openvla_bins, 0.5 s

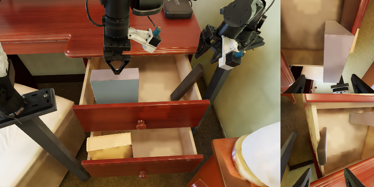R 215 -119 577, -36 60 72, -93 -23 -27, 57. L -69 -95 513, -11 62 77, 12 78 -61, 81. Camera 842, 0 -62 -79

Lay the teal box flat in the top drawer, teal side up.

135 134 135 132 124 121 152 130 138 130 127 129 136 217
